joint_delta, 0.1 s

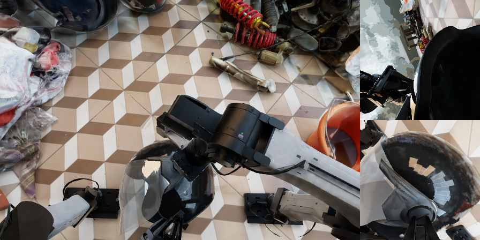R joints 62 92 97 -81 -19 21, 102 4 236, -19 35 -92, 66 -65 -39, 13. L joints -126 98 67 -88 -80 -11, -13 12 218, 84 -52 -15, 4 34 -94, 22. Camera 54 4 725, 32 2 -95, 3 -100 -1

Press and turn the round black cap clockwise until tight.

R505507486518506782499 L499500503511509504495
